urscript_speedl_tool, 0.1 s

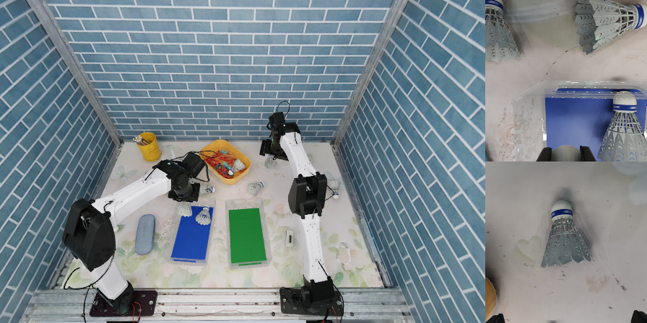R 149 766 673, -2 94 35, 98 9 -19, 85. L -200 758 456, -7 95 30, 99 9 -7, 18. Camera 881, 1 77 64, 100 -1 0

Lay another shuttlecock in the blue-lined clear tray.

speedl(in_tool([0.007, -0.002, 0.153, 0.02, 0.04, -0.37]), a=5) # right
rq_move(20) # right
speedl(in_tool([-0.024, 0.010, 0.151, 0.00, 0.00, 0.00]), a=5) # left
rq_move(207) # left
